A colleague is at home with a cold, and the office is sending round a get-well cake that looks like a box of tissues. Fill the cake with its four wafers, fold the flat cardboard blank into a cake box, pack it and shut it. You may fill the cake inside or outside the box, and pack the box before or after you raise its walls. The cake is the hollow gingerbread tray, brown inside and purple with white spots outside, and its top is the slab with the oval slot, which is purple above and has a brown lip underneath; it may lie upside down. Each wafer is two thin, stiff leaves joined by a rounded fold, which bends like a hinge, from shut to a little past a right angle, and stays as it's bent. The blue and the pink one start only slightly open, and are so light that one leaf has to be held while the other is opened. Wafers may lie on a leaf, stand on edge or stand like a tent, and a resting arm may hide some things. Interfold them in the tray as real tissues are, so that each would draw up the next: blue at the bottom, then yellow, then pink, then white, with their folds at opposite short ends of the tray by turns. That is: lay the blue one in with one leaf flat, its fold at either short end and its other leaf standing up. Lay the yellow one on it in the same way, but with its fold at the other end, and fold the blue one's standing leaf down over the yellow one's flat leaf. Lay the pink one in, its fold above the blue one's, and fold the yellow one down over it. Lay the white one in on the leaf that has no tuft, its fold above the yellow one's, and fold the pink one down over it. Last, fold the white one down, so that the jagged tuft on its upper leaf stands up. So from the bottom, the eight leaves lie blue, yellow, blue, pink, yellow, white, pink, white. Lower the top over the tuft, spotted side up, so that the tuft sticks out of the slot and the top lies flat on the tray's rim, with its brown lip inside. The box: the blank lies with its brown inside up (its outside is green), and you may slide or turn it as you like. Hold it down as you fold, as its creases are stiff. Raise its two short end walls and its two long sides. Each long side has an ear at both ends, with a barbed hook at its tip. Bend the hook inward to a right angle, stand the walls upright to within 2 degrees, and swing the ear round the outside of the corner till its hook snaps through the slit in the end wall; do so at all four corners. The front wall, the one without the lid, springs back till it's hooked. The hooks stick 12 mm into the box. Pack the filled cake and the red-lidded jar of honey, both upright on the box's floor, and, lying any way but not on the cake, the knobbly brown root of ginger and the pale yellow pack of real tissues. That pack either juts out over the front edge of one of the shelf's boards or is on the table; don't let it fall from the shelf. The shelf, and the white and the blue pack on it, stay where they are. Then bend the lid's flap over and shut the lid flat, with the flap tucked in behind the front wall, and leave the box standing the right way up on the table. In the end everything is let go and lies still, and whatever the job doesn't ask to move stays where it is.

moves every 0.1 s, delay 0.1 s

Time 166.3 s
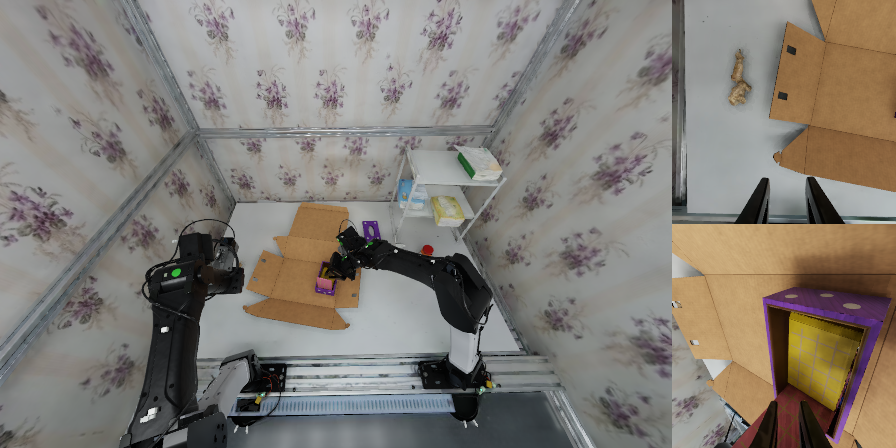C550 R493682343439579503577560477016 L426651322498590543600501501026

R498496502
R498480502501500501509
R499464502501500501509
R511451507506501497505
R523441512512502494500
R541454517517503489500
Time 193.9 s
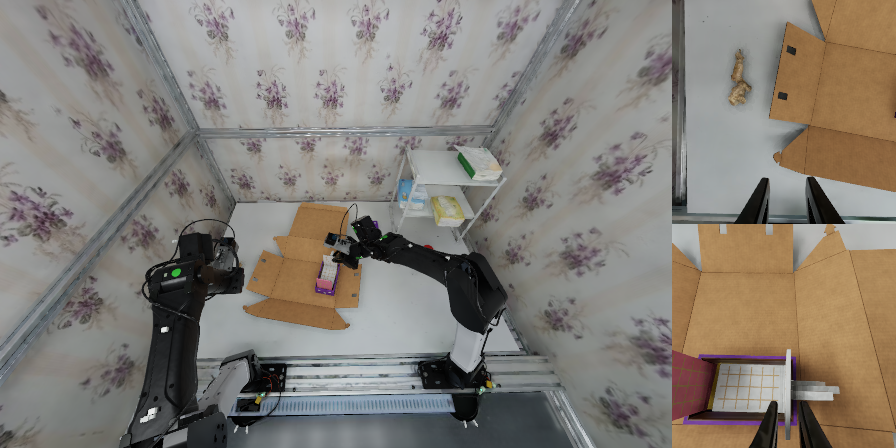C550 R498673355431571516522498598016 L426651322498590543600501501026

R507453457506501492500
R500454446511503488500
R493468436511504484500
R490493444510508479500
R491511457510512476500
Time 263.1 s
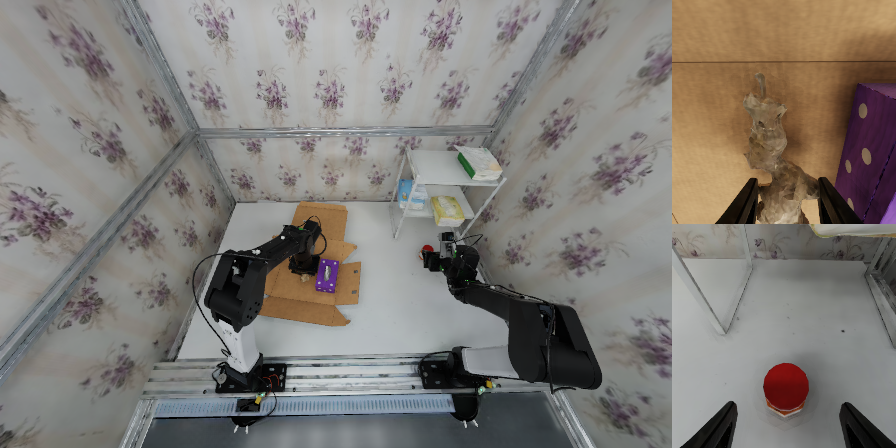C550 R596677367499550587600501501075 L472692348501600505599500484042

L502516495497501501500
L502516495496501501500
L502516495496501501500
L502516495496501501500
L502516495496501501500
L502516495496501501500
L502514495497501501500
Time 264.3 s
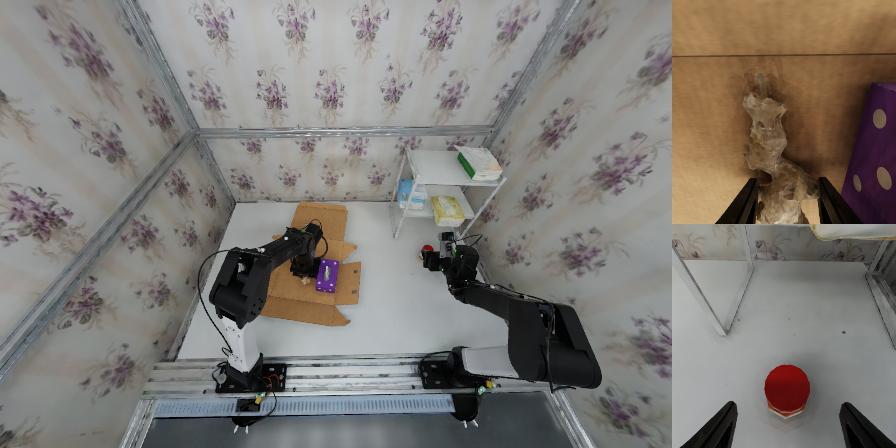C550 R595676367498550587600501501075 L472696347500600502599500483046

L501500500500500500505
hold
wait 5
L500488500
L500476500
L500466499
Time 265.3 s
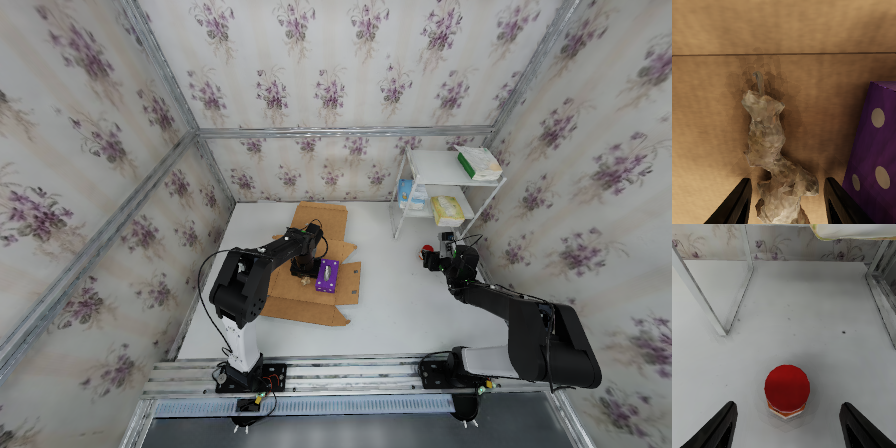C550 R595676367498550587600501501075 L472695347499600501599501483051

L500458499
L498460497
L498461496
L498468495
L498474495
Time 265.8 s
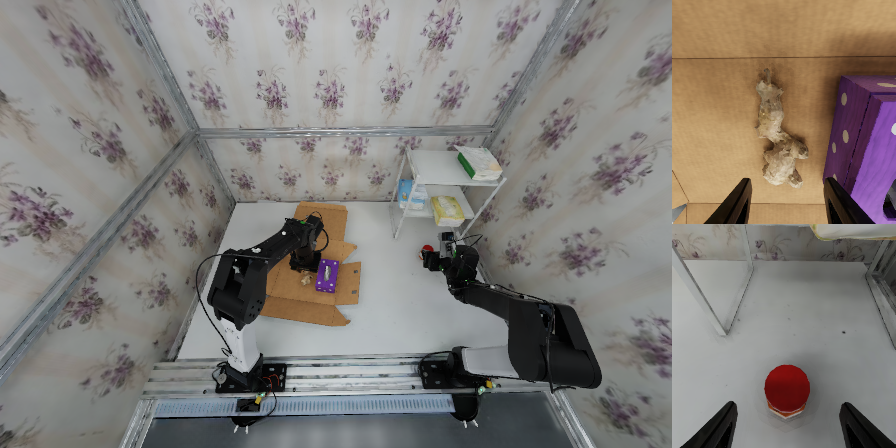C550 R595676367498550587600501501075 L473686348499600500599501483051

L498479496
L499482498
L499483500503500499500
L500484500503500499500
L500484500503500499500
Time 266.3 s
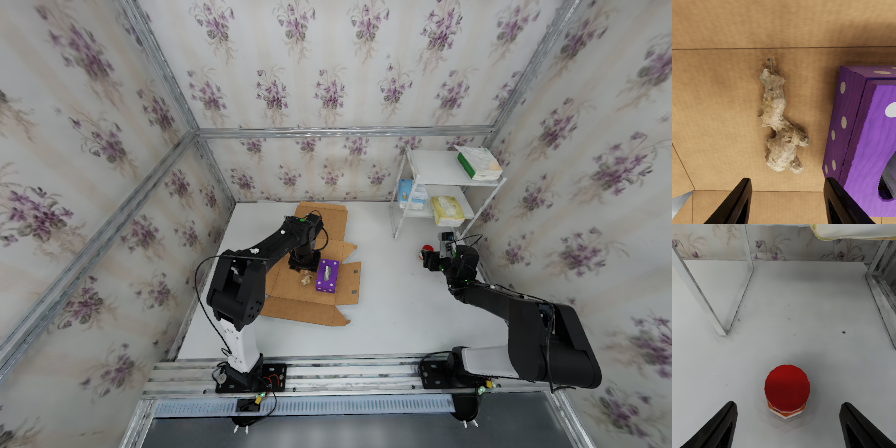C550 R595676367498550587600501501075 L472685347498600498599501483051

L500484501504500499500
L500484501504500498500
L500484501504500498500
L500484501504500498500
L500485501504500499500
L500485501504500499500
L500487501503500499500
L499490501
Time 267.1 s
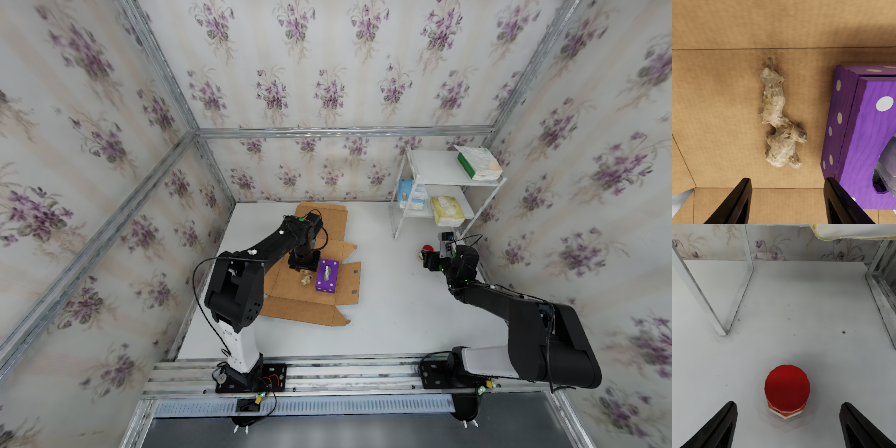C550 R595676367498550587600501501075 L472683347499600500599501483051

L499491501
L499491501
L499491501
L499491501
L500492501
L500493501
L500496501
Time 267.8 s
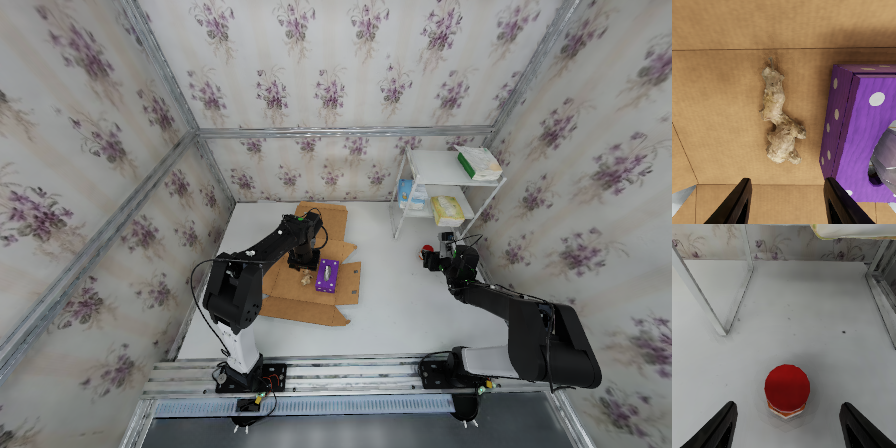C550 R595676367498550587600501501075 L472681347500600501599500483051

hold
hold
hold
R500509506
R500518511
R500524516
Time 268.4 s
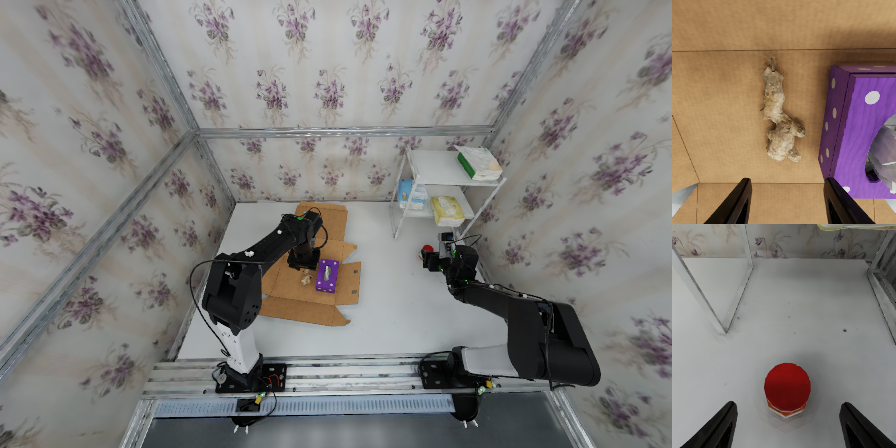C550 R595679367498551586600502501075 L472681347500600501599500483051

R500518520504501499500
R501507521507501499500
R502499522509501499500
R504491520509502499500
R504488518509502499500
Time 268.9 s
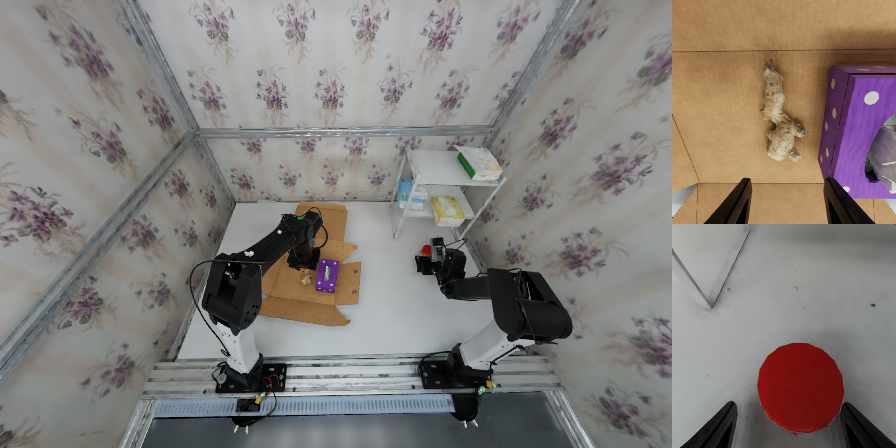C550 R594692370497556583600503502075 L472681347500600501599500483051

R503486514508501499500
R504488512507501499500
R503489510505501499500
R504489509505502499500
R504490508505502499500
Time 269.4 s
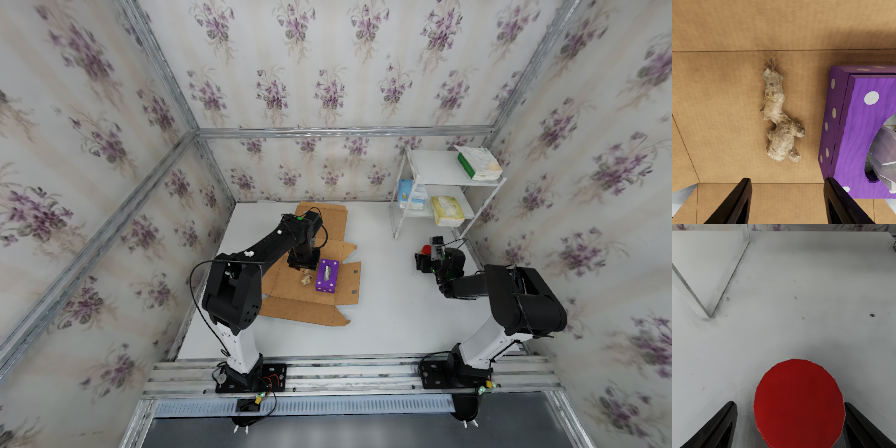C550 R594691372497553585600502502075 L472681347500600501599500483051

R503491507504502499500
R503491507504501499500
R503492507504501499500
R504492507504502499500
R504492507504502499500
R504492507504502499500
R504492506504502499500
R504492506504502499500
R503493506503501499500
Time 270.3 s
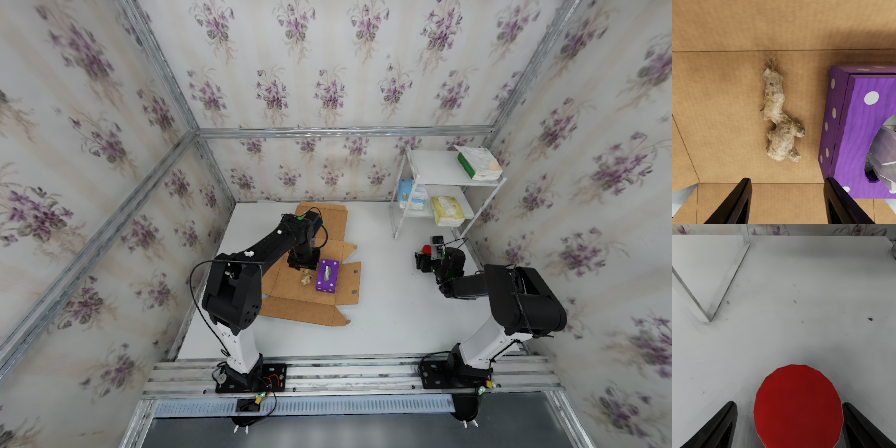C550 R594691373497552585600502502075 L472681347500600501599500483051

R503494505
R502494505
R503494505
R502495504
R502495504
R502495504
R502495504
R502495504
R502495504
R502495504
R502496503
R502497502
R502498501
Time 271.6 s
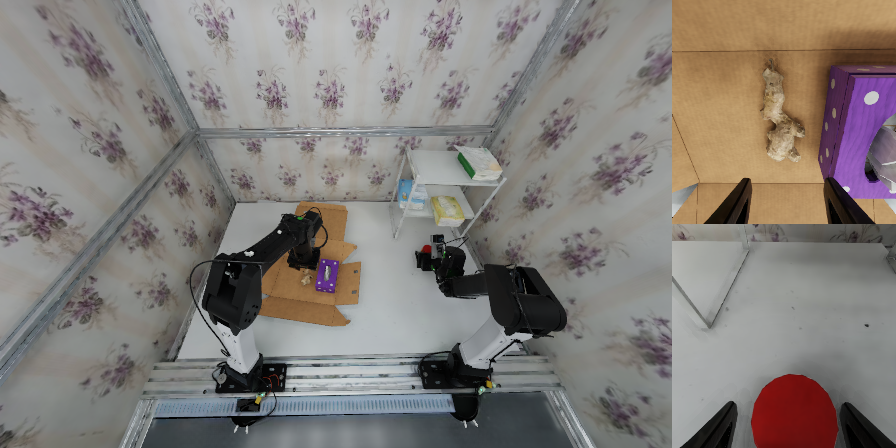C550 R595689374498550586600501502075 L472681347500600501599500483051

R501498501
R501498501
R501498501
R501498501
R501498501
R501498501
hold
R501499501500500500495
R501499500500500500495
R501500500500500500490
R501500500500500500490
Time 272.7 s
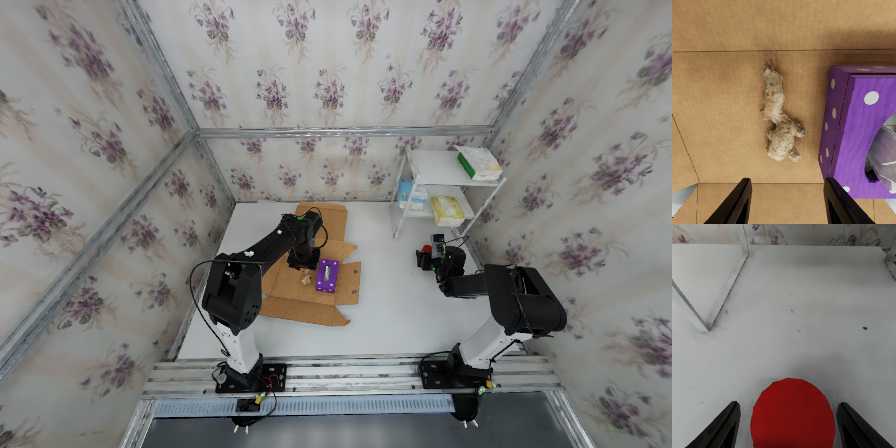C550 R595689374498550587600501502069 L472681347500600501599500483051

R501500500500500500490
R500500500500500500490
R500500500500500500490
R501500500500500500490
R501501499500500500490
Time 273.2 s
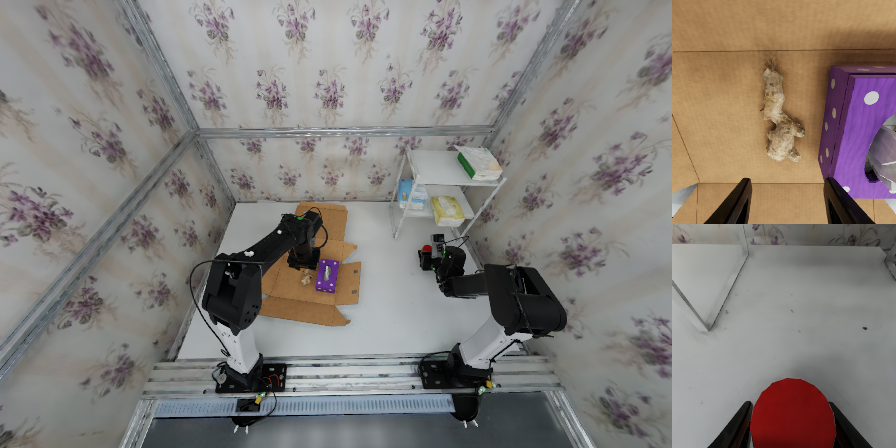C550 R595689374498550587600501501048 L472681347500600501599500483051

R500501499500500500490
R500501499500500500495
R500501499500500500495
R500501499500500500495
R500500499500500500505
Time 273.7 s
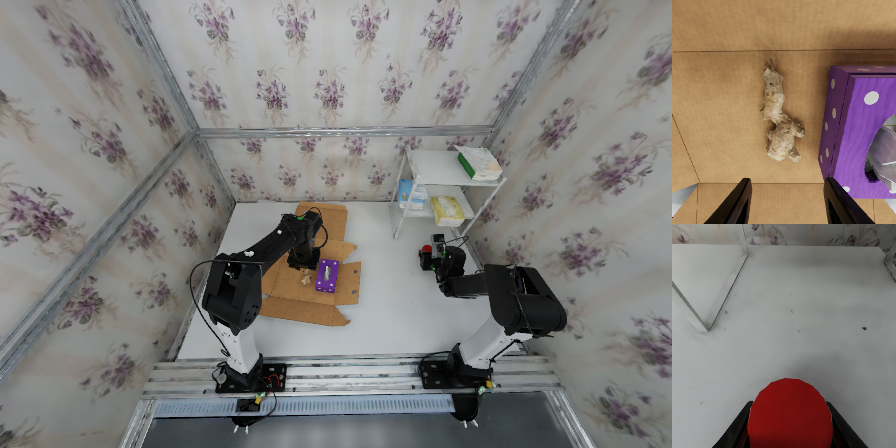C550 R595689374498550587600501501048 L472681347500600501599500483051

hold
R500500499
hold
R500501499
R500490499
R500479499
R500473499
R501467501
R501473502
R500482500
R500491499
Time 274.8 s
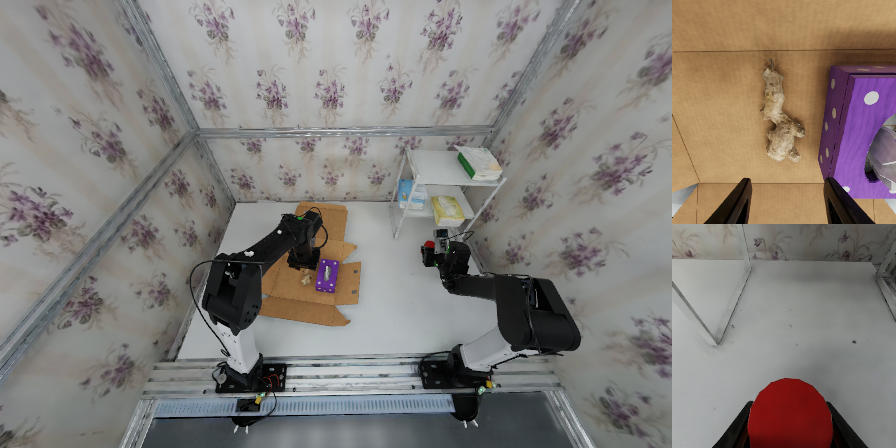C550 R595681374498549587600501501048 L472681347500600502599500483051

R500493499
R501491501
R501488502
R501488503
R501487503
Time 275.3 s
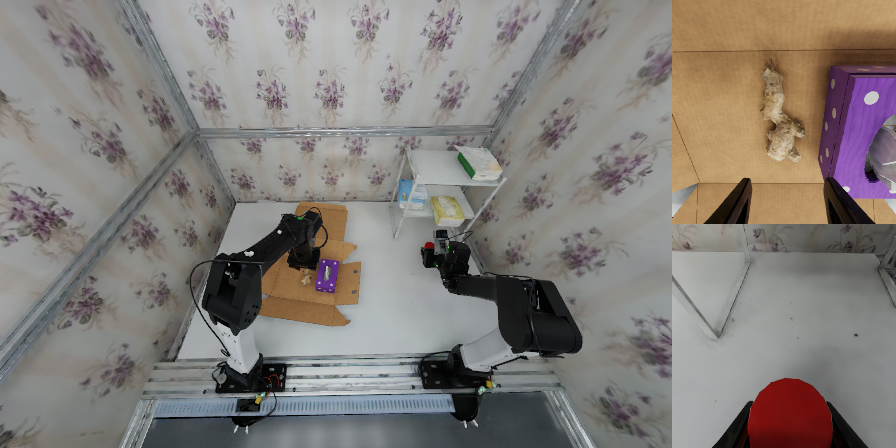C550 R595682373498552585600502501048 L472681347500600502599500483051

R501487503
R501487503
R500486503
R500487503
R501487504
R501486503
R501486503
R492474500 L499486500
R484462497 L499472499
R472445493503500500500 L499452499501499500500
R466437490503501501500 L497441495
R462442484 L483442484502498501500
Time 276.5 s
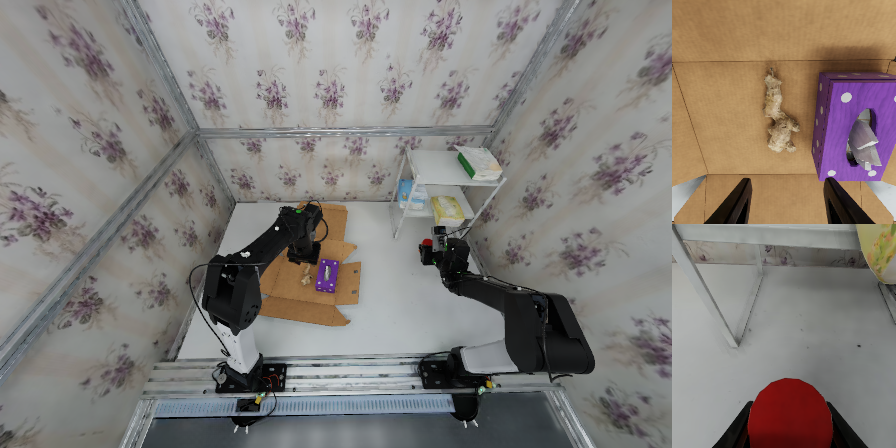C550 R586669372496548588600500504048 L474669350502600506599499484051

R461452479497503502500 L469448473504496501500
R457469474495505501500 L451467462505495502500
R454479471494506501500 L439481462508494502500
R451490470495506500500 L434494463510494503500
R453494471496508500500 L438498470513496502500
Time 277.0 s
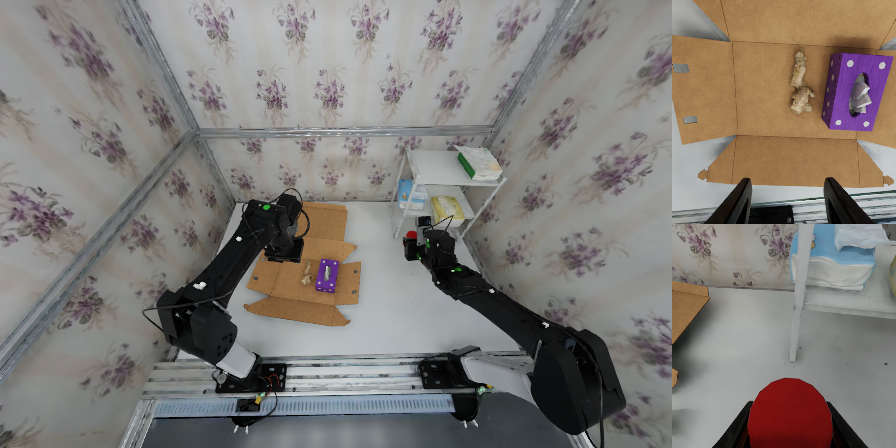C550 R562655364492549587600501509048 L457653336502599515600499492051

R455494473499509500500 L442497477515497502500
R455493476500510501500 L444496481516498502500
R454495478500510501500 L451497484515500502500
R454495479500510500500 L457499485513501501500
R454494479501510500500 L468500489511503501500
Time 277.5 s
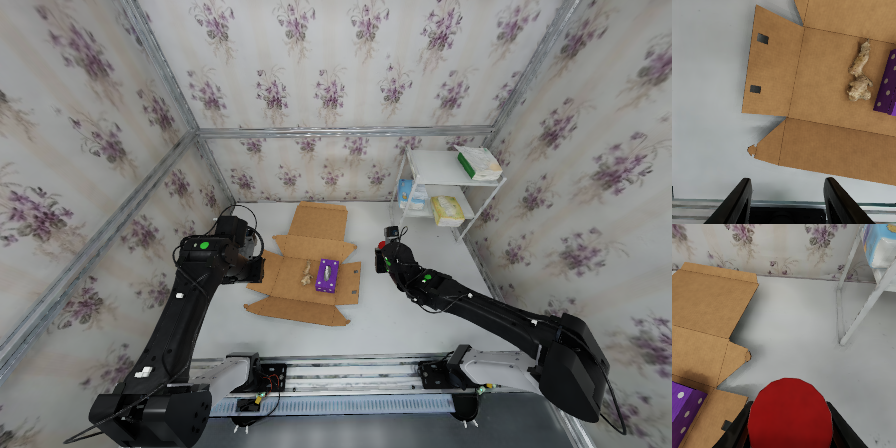C550 R535655353491551585600502510048 L433650325498594533600501504051

R454494478502510500500 L475501493509504500500
R455495478502510500500 L485502498507506500500
R455495478501510499500 L490502501506505500500
R456495478501509499500 L497503504505505500500
R456495478502509498500 L500504505505504499500
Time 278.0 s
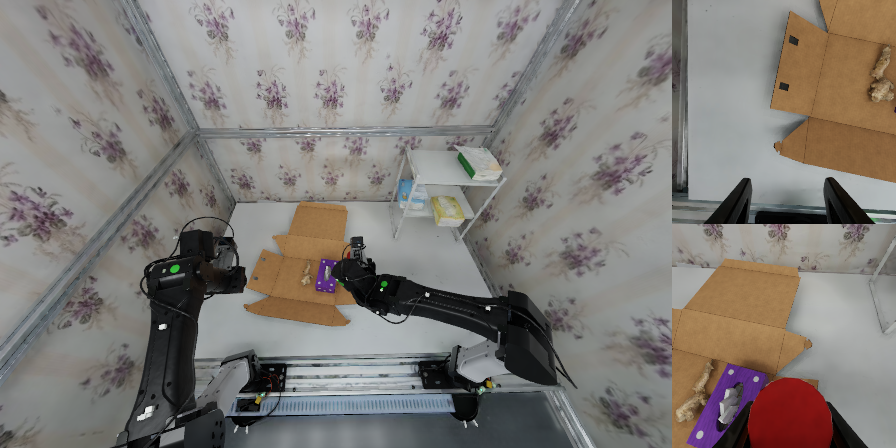C550 R508654343491551585600504508048 L426650321497591540600501504051

R458502477502508497500 L501504506504504499500
R458508478502508496500 L500504506503503499500
R462519479502507495500 L500503506502502499500
R464526481502507495500 L500503505
R471532484503507495500 L500503505
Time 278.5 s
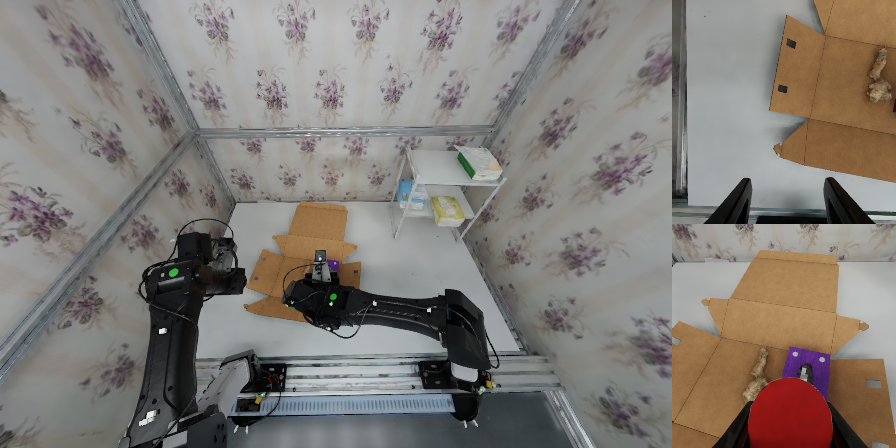C550 R485658334492552585600506506048 L426650321498591542600501503051

R475534487503506495500 L500503505
R487535492503506495500 L500503505
R495534496504505496500 L500503505
R504530500504505496500 L500503505
R506527503505504497500 L499503504
